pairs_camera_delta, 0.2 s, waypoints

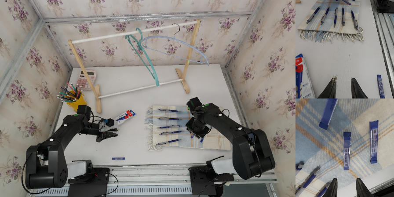R 249 189 895, 2 56 83, 73 56 -39, 30. L -165 176 857, 83 25 51, 9 83 -55, 24. Camera 923, -2 -54 -84

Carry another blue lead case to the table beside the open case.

R: position x=+0 y=+4 z=+4 rotation rx=+0.1 ry=-0.1 rz=-0.1 grip=+1 | L: grip=+1
